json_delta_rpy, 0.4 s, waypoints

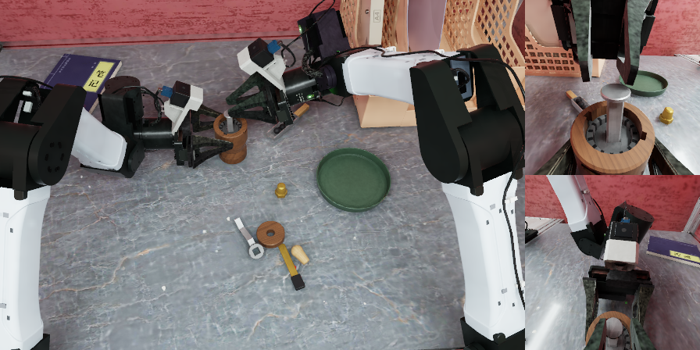R 426 24 125, -11 96 -27, 99 13 5, 21. L 422 43 62, 3 -100 -7, -100 -3 2, 60. Camera -117 4 714, 56 -3 -83, -5 -100 0

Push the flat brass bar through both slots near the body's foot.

{"right": {"position": {"x": -31.5, "y": -56.8, "z": -6.0}, "rotation": {"roll": -10.5, "pitch": 7.5, "yaw": -15.9}, "grip": 0.31}, "left": {"position": {"x": -2.5, "y": -2.8, "z": 0.2}, "rotation": {"roll": 0.0, "pitch": 0.0, "yaw": -0.6}, "grip": 0.20}}
